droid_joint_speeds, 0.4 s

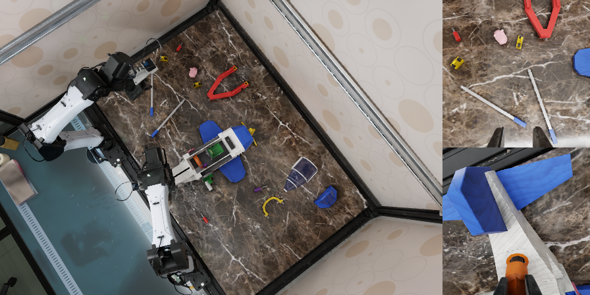R joints 69 105 89 -72 1 -90, 129 13 134, 0 0 -100, 38 92 0, 15. L joints 7 66 74 -65 6 10, 278 322 263, 53 -5 -85, -9 -100 0, 24. Camera 262 -157 1346, 9 12 -99, 81 -59 0

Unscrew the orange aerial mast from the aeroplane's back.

[0.00, -0.01, -0.02, 0.02, 0.00, -0.01, 0.71, 0.00, 0.00, 0.00, 0.00, 0.00, 0.00, 0.75]
